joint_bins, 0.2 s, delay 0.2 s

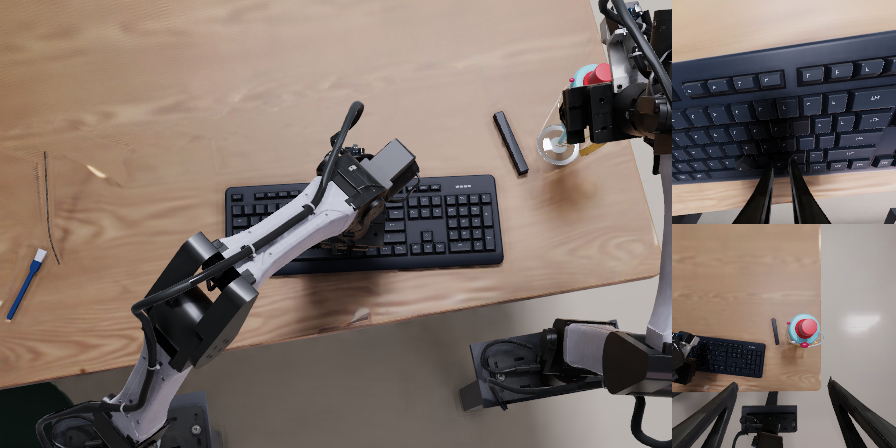R joints -13 77 98 -84 -5 -12, 275 -358 311, 47 -1 -88, 0 -100 1, 92. L joints -56 127 99 -62 -2 -42, 242 -39 36, 4 1 -100, -23 -97 -2, 15. Camera -75 27 1185, 28 -4 -96, -17 -99 0

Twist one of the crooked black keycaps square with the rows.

128 128 128 128 128 128 255 128 124 130 126 128 129 75
